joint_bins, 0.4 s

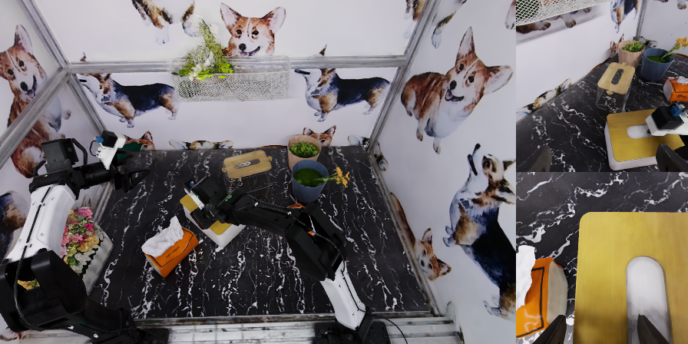R joints 50 121 96 -25 3 3, 357 125 110, 43 46 -78, 74 -68 0, 58. L joints 18 89 80 -34 62 39, 403 281 312, 60 -73 -32, -77 -64 1, 84. Camera -128 -48 882, 65 -1 -76, -3 -100 -1

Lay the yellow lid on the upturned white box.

123 99 118 110 129 129 161 128 128 128 128 128 128 233
